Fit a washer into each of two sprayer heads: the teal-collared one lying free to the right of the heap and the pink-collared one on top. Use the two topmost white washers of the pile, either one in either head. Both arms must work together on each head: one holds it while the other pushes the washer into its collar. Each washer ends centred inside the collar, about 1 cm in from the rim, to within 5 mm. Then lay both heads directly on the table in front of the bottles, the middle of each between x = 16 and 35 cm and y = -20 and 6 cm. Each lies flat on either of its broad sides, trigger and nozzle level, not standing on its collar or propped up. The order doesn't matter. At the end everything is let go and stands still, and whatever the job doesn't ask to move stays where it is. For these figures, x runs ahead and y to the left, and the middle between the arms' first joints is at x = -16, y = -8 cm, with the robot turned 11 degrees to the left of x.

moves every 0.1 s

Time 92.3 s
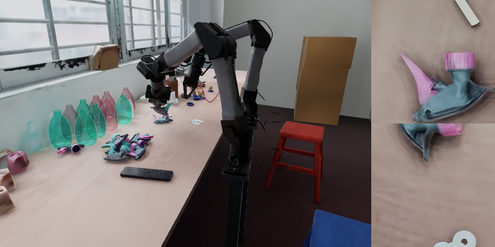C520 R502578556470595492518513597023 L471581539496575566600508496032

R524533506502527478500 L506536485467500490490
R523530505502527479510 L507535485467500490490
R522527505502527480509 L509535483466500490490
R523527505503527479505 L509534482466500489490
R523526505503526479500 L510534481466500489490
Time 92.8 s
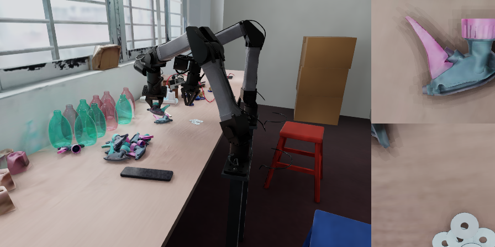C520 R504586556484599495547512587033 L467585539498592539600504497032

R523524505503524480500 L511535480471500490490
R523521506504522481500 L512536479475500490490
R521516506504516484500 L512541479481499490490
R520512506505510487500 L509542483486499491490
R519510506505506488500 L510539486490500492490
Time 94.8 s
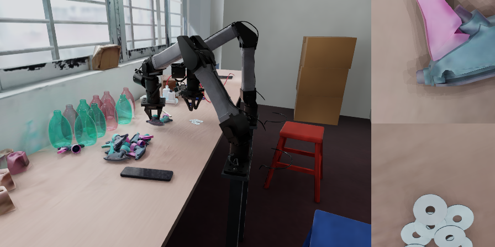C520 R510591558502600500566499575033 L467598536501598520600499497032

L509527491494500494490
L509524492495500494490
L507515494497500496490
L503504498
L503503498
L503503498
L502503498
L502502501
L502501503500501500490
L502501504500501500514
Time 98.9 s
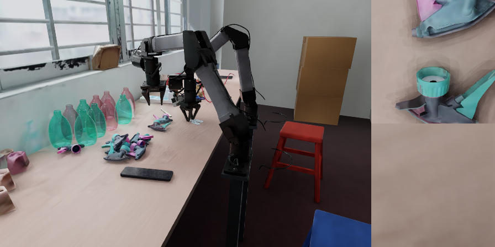C520 R507606560502600500566499575033 L468579532504598517600496497052

L500507500
L500507501
L500507501
L500507500
L500507500
L500506500
L500506501
L500506501
L500506501
L500506500
L500505500
L500503501
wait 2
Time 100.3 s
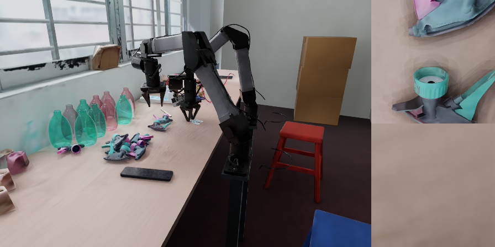C520 R507606560502600500566499575033 L469580532506599516600495497052

hold
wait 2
R500500500500500500495
R500500500500500500495
R500500500500500500495
R500500500500500500495
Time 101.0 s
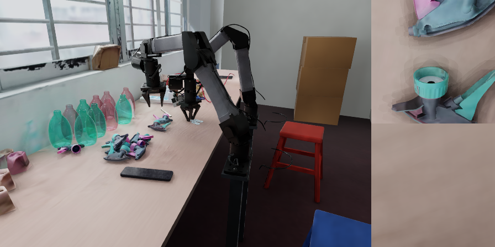C520 R507606560502600500566499575027 L469580532506599516600495497052

R500500500500500500495
R499500500500500500495
R500500500500500500495
R500500500500500500495
R499500500500500500495
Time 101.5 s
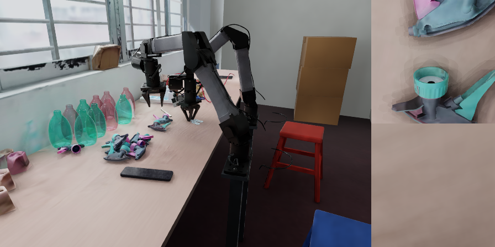C520 R507606560502600500566499575024 L469580532506599516600495497052

R500500500500500500509
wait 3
R500495499
R500490498
R504489496502499502500
R509488494503499504500
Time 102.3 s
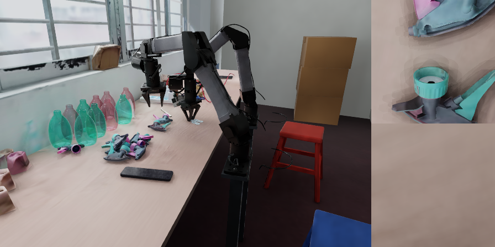C520 R508605560502600500566499575025 L469580532506599516600495497052

R512488493505500506500
R512490493506500507500
R506492495507501508500
R500493499506502508500
R498494500506503508500
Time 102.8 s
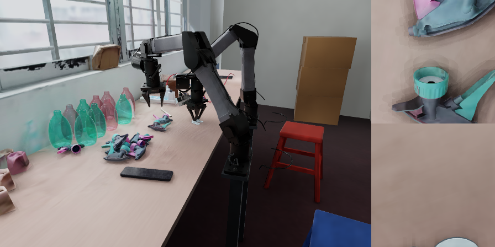C520 R514604557499600503564498577025 L469580532506599516600495497052

R498495499506503508500
R497495499505502507500
R495497500504502507500
R492498502504503507500
R492498502504502506500
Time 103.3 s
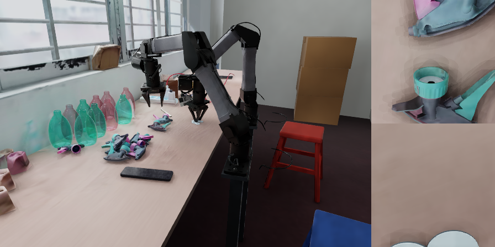C520 R516605556497600505564498577025 L469580532506599516600495497052

R492496502503502506500
R492495502503502505500
R492495501503502505500
R492496501503502505500
R492495501503502505500
R493496502503501505514
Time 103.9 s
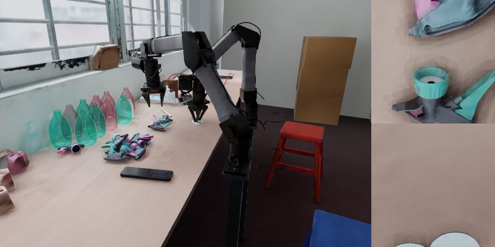C520 R515605556495600506565498576027 L469580532506599516600495497052

R494496502502501504507
R498497501
hold
hold
hold
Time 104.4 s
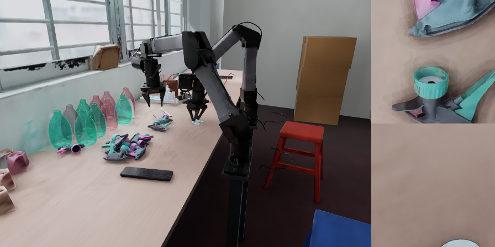C520 R513604557492599508566499575032 L469580532506599516600495497052

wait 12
R501492500
R501483500
R499477503499502499500
R494474505499504500500
R488475510496511500500
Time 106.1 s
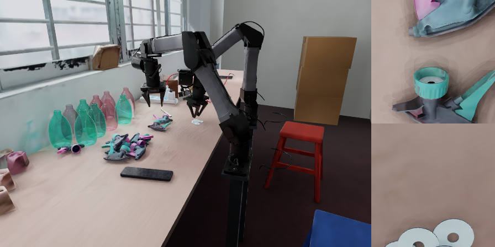C520 R513599557493599508566499575032 L469580532506599516600495497052

R487477514494516498500
R486478519492522497500
R485480519491524496500
R487485518490525494500
R488487517489526494500
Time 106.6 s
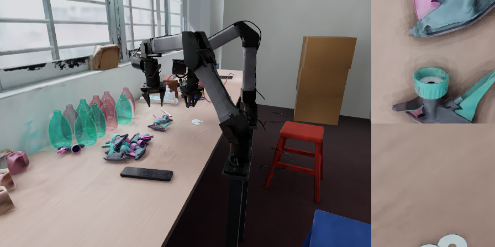C520 R507589566493600503583504555032 L469580532506599516600495497052

R487487516488526494500
R487486516488526494500
R486486517488526494500
R487486517488526494500
R487486517488527494500
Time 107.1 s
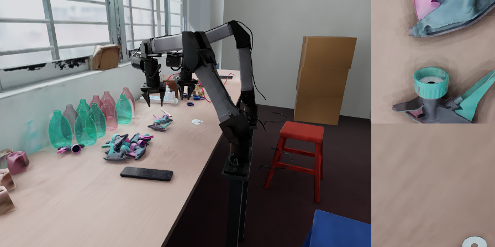C520 R501583573494600495595507530032 L469580532506599516600495497052

R487486516487527493500
R487487516487527493500
R488487516487527493500
R489488515487527493500
R489487516487527493500
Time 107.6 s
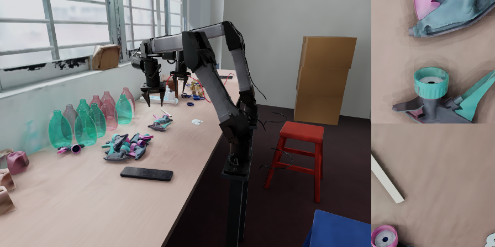C520 R493574582493599486600506495032 L469580532506599516600495497052

R490490513487524493500
R492493511488522494500
R497499505490515494500
R500503500492510494500
R501505499493506495500
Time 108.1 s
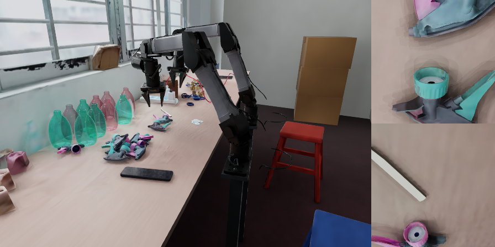C520 R490570586493598481597503476032 L469580532506599516600495497052

R500506499494504496500
R499506500495503497500
R498506501495503497500
R499505501496503498500
R500503501498502499500
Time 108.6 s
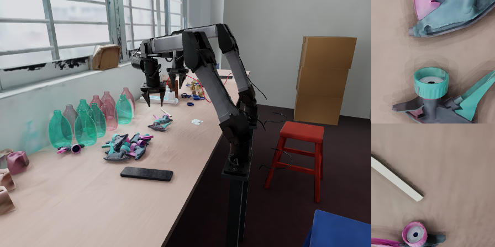C520 R490572586495597477596499473032 L469580532506599516600495497052

hold
hold
hold
hold
hold
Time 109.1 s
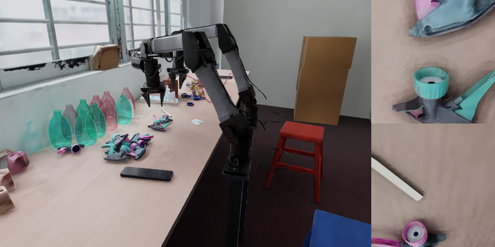C520 R490572586495597476596499473032 L469580532506599516600495497052

hold
hold
hold
hold
hold
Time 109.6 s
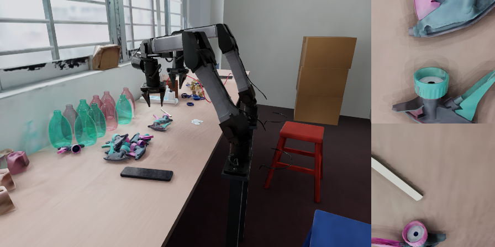C520 R490572586495597476596499473032 L469580532506599516600495497052

hold
hold
hold
hold
hold
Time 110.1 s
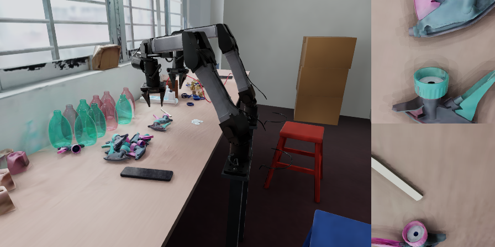C520 R490572586495597476596499473032 L469580532506599516600495497052

done
